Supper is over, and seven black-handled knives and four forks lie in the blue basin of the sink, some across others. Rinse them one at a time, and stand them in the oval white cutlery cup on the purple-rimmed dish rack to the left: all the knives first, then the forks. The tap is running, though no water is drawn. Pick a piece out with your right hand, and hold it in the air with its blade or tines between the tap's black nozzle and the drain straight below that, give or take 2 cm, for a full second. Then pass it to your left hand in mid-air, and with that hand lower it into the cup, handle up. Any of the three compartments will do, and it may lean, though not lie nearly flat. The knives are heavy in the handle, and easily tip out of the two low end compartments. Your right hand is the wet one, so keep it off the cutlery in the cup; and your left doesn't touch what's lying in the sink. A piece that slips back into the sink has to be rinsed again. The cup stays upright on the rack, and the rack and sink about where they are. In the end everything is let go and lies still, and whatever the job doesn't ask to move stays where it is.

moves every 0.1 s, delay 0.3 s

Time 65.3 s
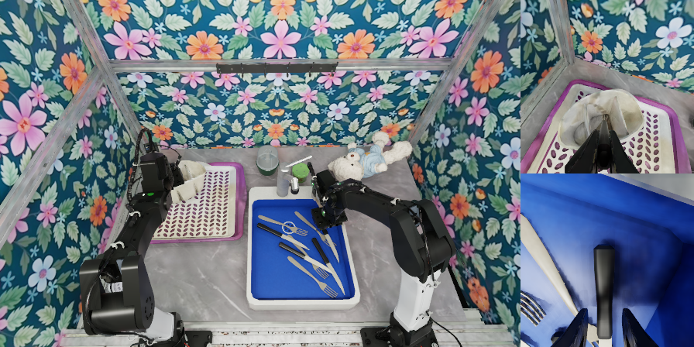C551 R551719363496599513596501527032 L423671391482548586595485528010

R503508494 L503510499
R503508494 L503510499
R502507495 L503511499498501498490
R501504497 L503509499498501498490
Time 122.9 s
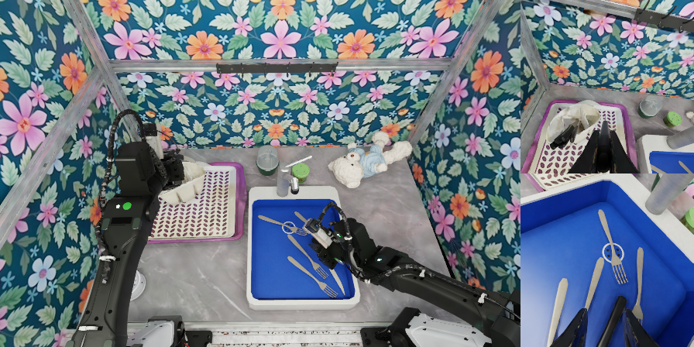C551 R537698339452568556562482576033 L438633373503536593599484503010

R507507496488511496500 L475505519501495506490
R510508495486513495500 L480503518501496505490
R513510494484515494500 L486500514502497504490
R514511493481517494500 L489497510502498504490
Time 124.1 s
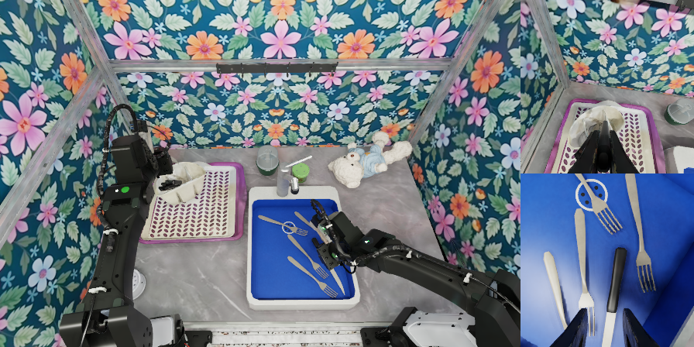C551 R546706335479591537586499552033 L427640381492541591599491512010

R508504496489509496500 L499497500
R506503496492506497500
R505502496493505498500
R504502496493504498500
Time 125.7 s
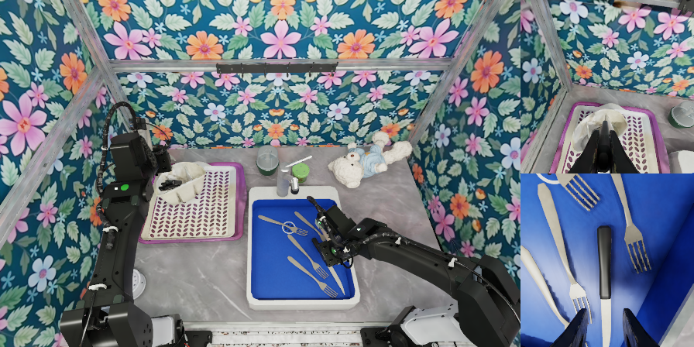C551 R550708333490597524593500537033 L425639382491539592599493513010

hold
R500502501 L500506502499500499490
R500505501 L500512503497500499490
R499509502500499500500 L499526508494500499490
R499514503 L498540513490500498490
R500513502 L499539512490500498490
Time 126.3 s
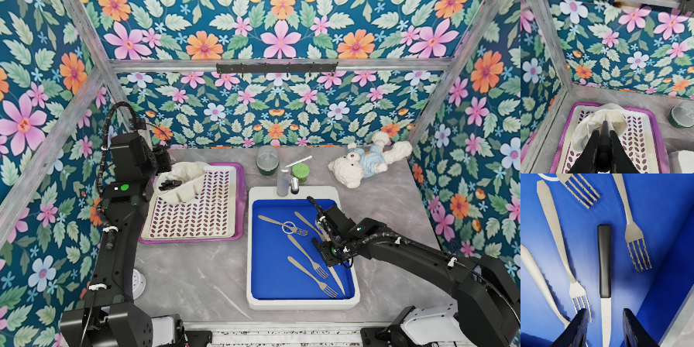C551 R550709333491597524593500537033 L425639382491539592599493513010

R501516501500498500500 L499545513489500498490
R502519500 L499546512490500498490
R502520499 L499544511490501498490
R503520498 L500544511491501498490
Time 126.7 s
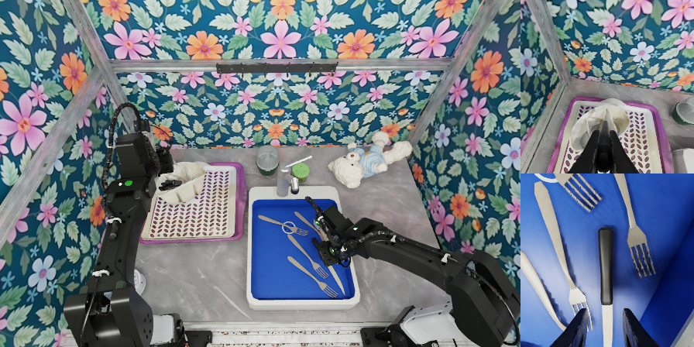C551 R549711334490597524593500537033 L425648386491546588599493514010

R502516499 L500538510493501499490
R502515499 L501533509494501499490
R502513499 L501528508495501499490
R503512499 L502525507496501499490
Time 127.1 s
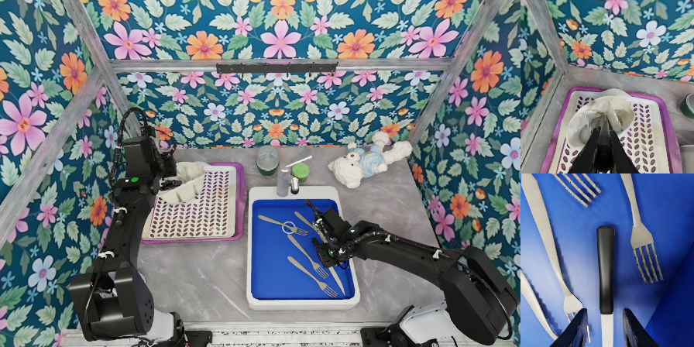C551 R549715334490597523593500538033 L424659389492553584599493514010

R503511498 L502523505
R503510498 L502522504
R503510497 L503521504
R504510497 L503520504
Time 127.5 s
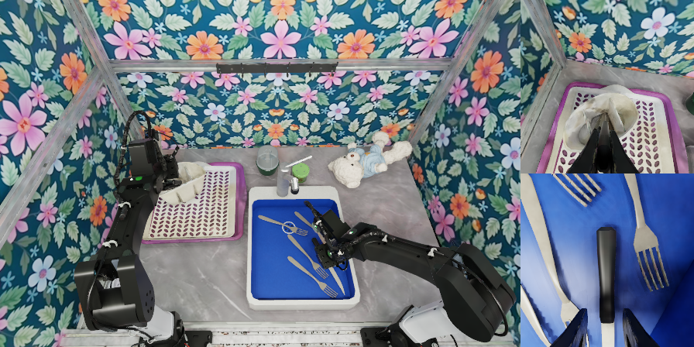C551 R549717335490597523593501538033 L424663391492555583599493515010

R504509496 L503518503
R504509496 L503519503
R504509496 L503519503
R504509496 L503518502
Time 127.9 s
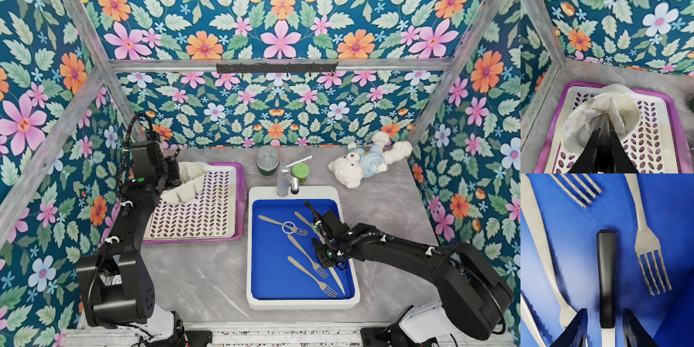C551 R549718335490597524593501538033 L424667393492556583599493515010

R505508495 L504516501497501499490
R504508495 L504514500
R504507495 L504513500
R504505497 L504513499497501499490
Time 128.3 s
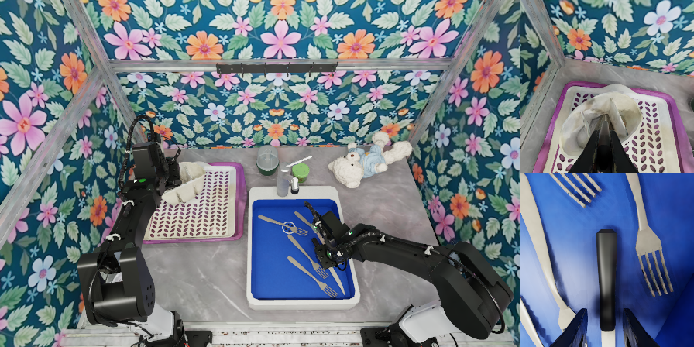C551 R549719335489597524593501538033 L423668393492555583599493515010

R502503499 L504513499497501499490
L503512499
L503509500
L502504500
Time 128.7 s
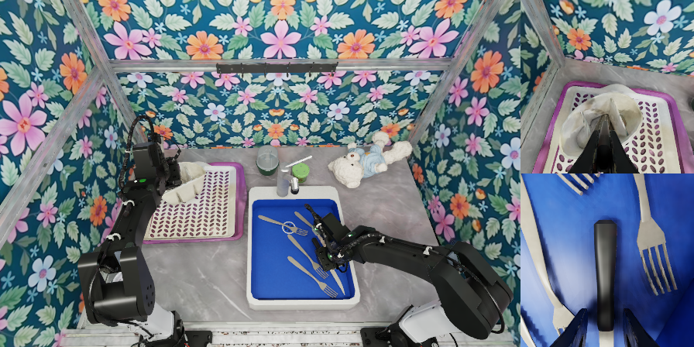C551 R549720334490597523592500539033 L423669393492556583599493515010

L501502499
hold
hold
hold
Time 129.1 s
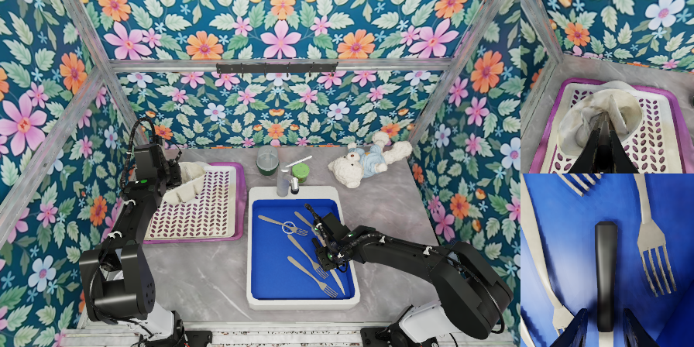C551 R549720334490597523592500539033 L424671393493557582599492514010

hold
hold
R501501499500500500466 L500500500500500501515
R501501499499500500466 L500500500500500501515
R502502498499500499486 L500500500500500500513
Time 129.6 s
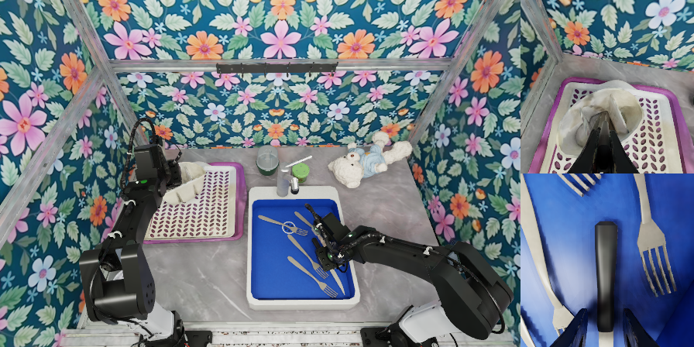C551 R549720334490597523592500539033 L424671393493557582599492514010

R502502497498500499486
R502501497498500499486
R502501497
R501497498
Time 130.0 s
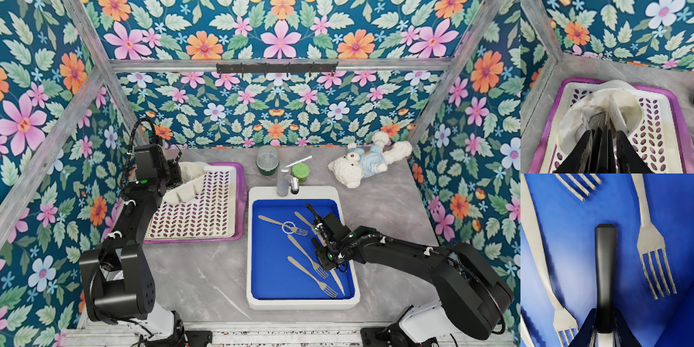C551 R549720334489596524592501539015 L424671393493557582599492514024

R500492499
R496478500500500499490
R493464502501499499490
R484453504507494501490
R475446505514489503490
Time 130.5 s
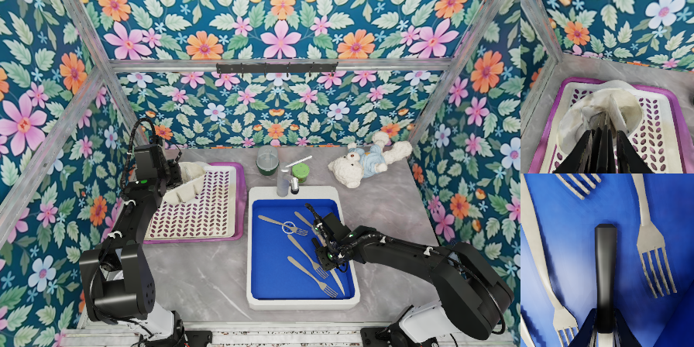C551 R550720334490597522592500539015 L424671393493557582599492514024

R479456504513490503490
R478463504516488503490
R477467505519487503490
R472467504523483503490
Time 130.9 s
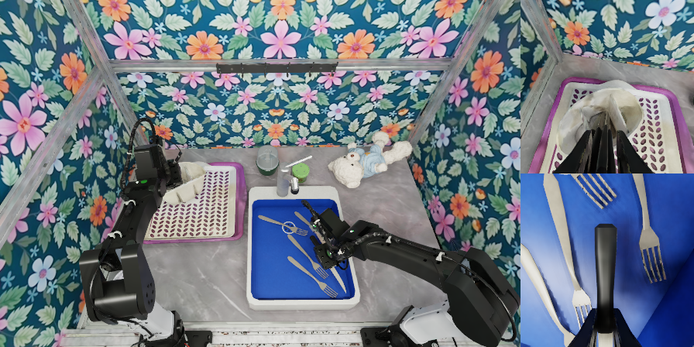C551 R546711333489596524589499545015 L424671393493557582599492514024

R469467505525481505490
R472471510526481506490
R472472513527481506490
R470470517527481508490 L500497497
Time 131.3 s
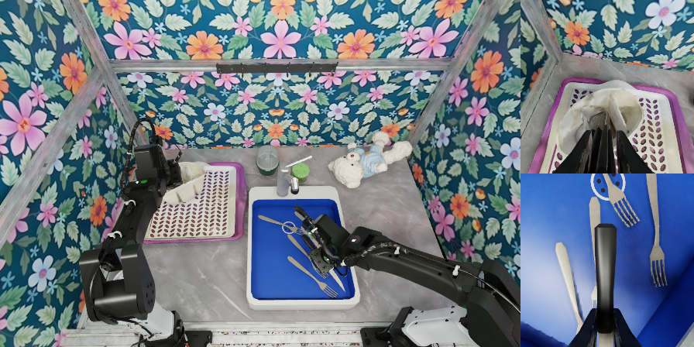C551 R540704330483592536579491560015 L424671393493557582599492514024

R468468519528480509490 L501494495
R467466522528480511490 L503485488
R467465522528479512490 L505477481500501500500
R466464523527479512490 L514472471503503498500
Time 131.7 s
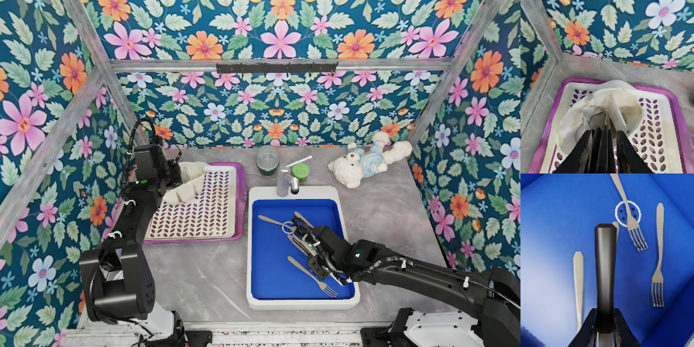C551 R535703331474584547566480572015 L424671393493557582599492514024

R467462523526480513490 L522471465505506496500
R470462521523483513490 L523480467505506496500
R472463521522484513490 L528489468504508494500
R472464520521484513490 L530495469504509493500
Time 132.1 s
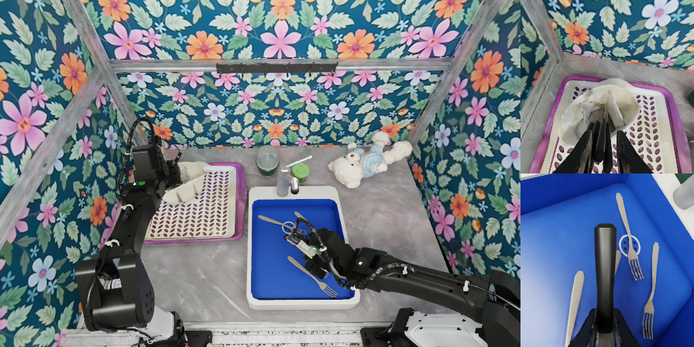C551 R530701334462575555553469579015 L426667389494557582599492513024

R473466519520484513490 L533496469505509492500
R474468519520484513490 L535492469508510492500
R474467518520483513490 L536488471510510492500
R474466518520483513490 L536488471510511491500
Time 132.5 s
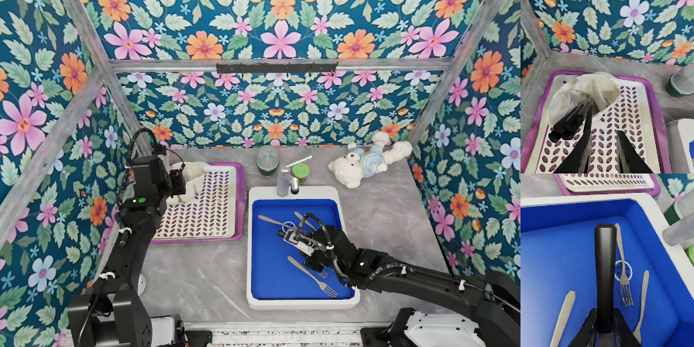C551 R526698338451565558543460581015 L434665378502554584599487505024

R476466514517487512490 L525487482509508493500
R477465514517486512490 L526489483509507493521
R478465514518486512490 L529492481509508493521
R479467517519485512490 L536495475509510492511
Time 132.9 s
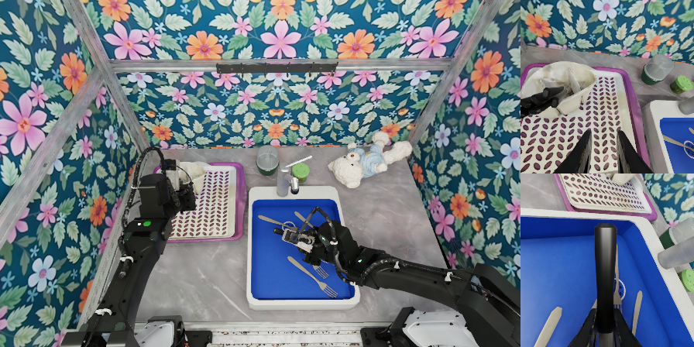C551 R522698343439555557533452581015 L446666367516548586598480493024

R481469512516487511490 L525491482509507493500
R480467511517486511490 L526490484510507492500
R479465512518485512490 L529493483510507492500
R479465515520484512490 L536497478510510491500
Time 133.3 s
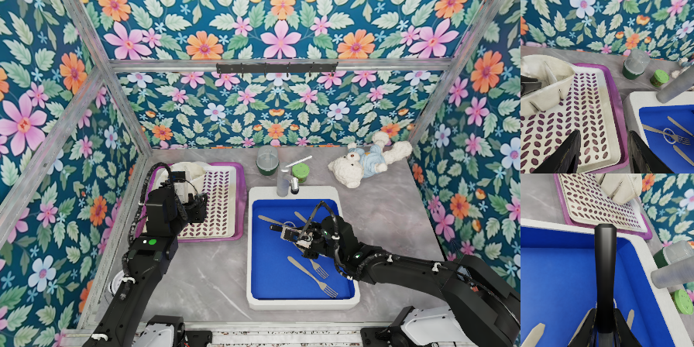C551 R520696347432549555527447580015 L454668361525543586596475484045

R481466512517487511490 L525492485509506493500
R480461511518487512490 L523491488509505492500
R479457512519487512490 L526493488510505492500
R480458515519487512490 L533498483511507491500
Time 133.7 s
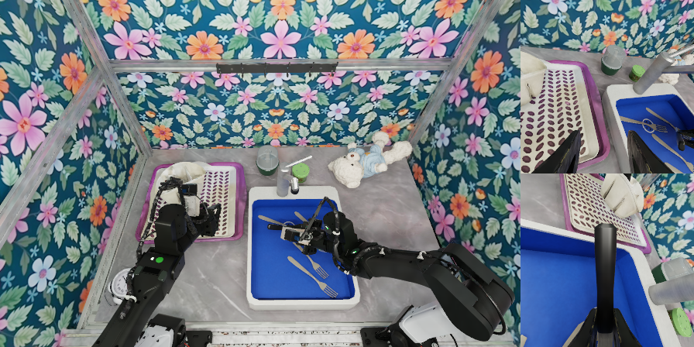C551 R517697350424542550519441579015 L466670353539536585591470471045

R483460513517490511490 L522494489509504493500
R484460510515491511490 L522491492510503492500
R485462508514493510490 L525489492512504490500
R486463509513493509490 L531496488511506490500
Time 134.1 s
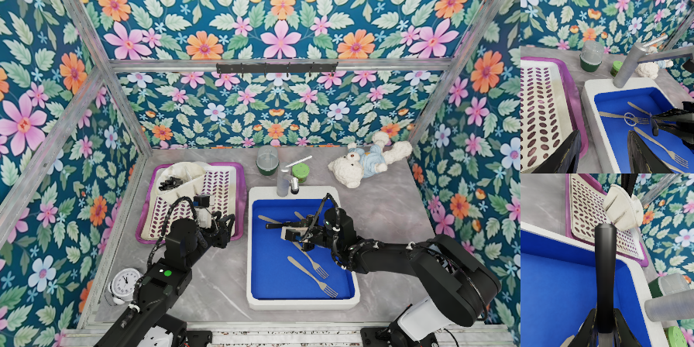C551 R515696352418535545514436575015 L477674347549530582586466461045

R488466508511495508490 L534498490511506490500
R490467508510496508490 L535493494512505489500
R491469507509497508490 L529490497511503489500
R491470507509498507490 L523484507511501489500
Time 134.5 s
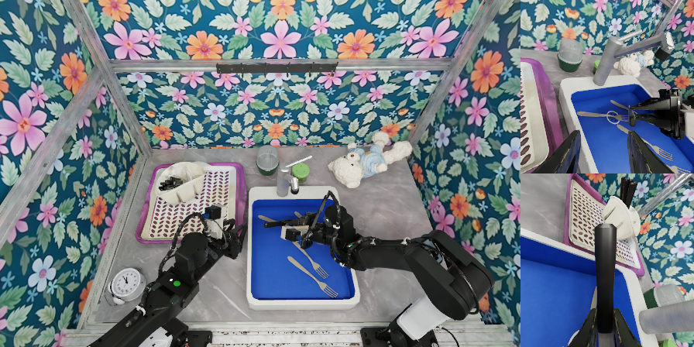C551 R513694352415532543512433574015 L485676342557522579580464452045

R491470507509498507490 L518477514511499490500
R491470506509498507490 L517476518510499491500
R492473505508498506490 L515475514509499492500
R495482502505499505490 L512471515509499492500
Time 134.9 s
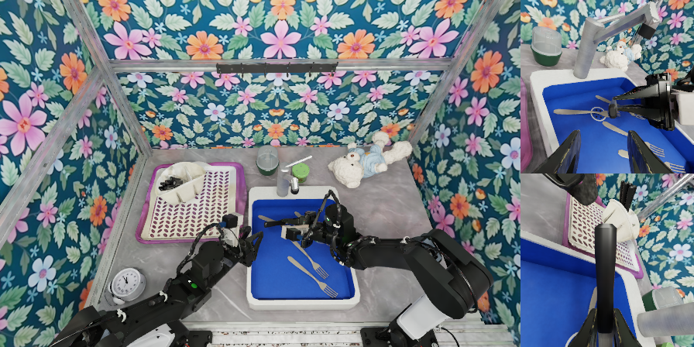C551 R513693353414530542512433573015 L495683341563519576576463446045

R498490500503500503490 L510473514507499493500
R499495500 L508478515506498494500
L507482514505498495500
L506484513504498496500
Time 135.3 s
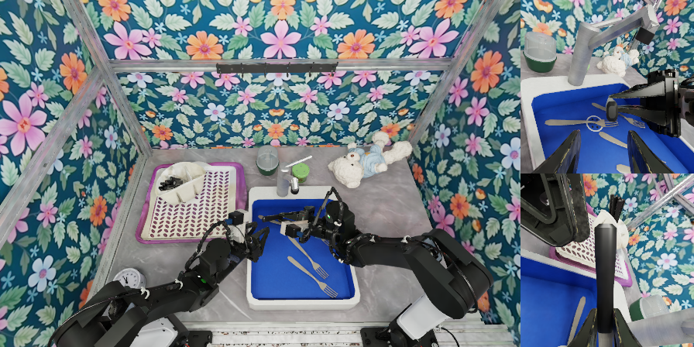C551 R511687355412523542514428568015 L499682344563514576575463445045

L505484511504499496500
L504483511504499496500
L504485512504499496500
L504486509503499497500
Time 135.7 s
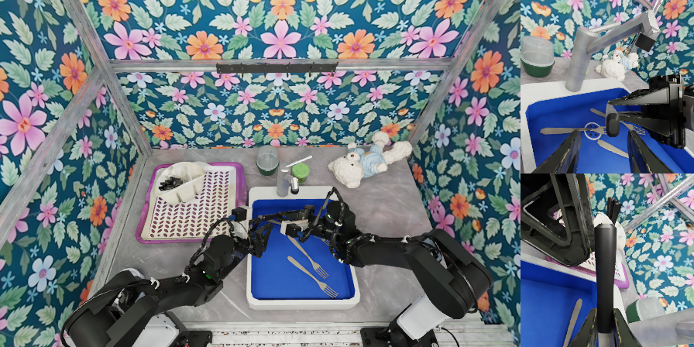C551 R511686355412521543515427567015 L502681347563512576574462445045

L503486508503499496500
L501485506503499496500
L501486505503499497500
L501487505503499497500
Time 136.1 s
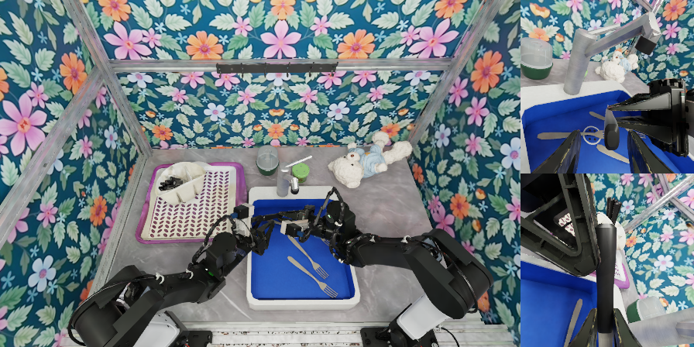C551 R511686355412521543516428568015 L503681349563512576574462444045

L501487505503499497500
L501488505503499497500
L500492504
R501502499 L499497502
